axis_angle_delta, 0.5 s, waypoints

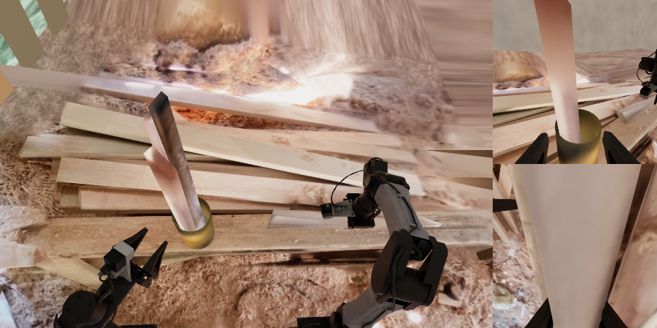R 304 -382 66, -3 3 -100, 100 -3 -4, 41. L 203 170 267, 83 -55 3, -55 -83 3, 55. Camera 8 5 979, 48 -7 -88, -4 -100 6

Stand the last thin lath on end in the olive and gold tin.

right position: -0.1 7.3 10.5; rotation: 0.59 -0.70 -0.41 17.0; gripper: 0.0
left position: 0.0 0.0 0.0; gripper: 5.6
